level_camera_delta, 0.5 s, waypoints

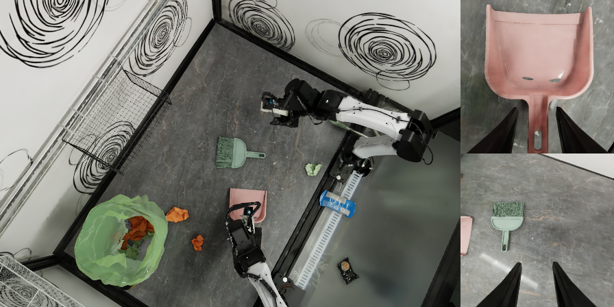R 159 1074 355, -59 81 4, 8 1 100, 46. L 60 1192 -44, 3 94 35, 100 -1 -7, 57. Camera 1224, 0 98 20, 100 0 0

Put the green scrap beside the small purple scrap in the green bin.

R500500500500500500501 L509410491497501499501
